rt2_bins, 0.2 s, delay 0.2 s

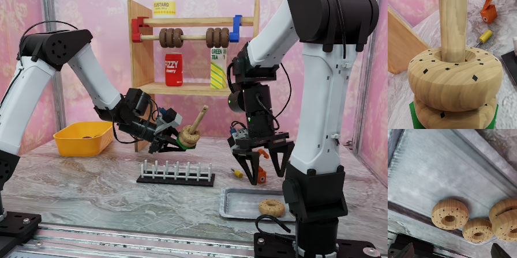R 179 -236 80, -16 -16 -97, 64 -77 2, 74. L 412 -5 65, 18 -90 -40, -86 6 -51, 20. Camera -508 -185 358, 96 15 -25, 16 -99 0

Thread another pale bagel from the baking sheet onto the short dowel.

0 128 128 128 128 128 127 56 128 128 128 128 128 128 234
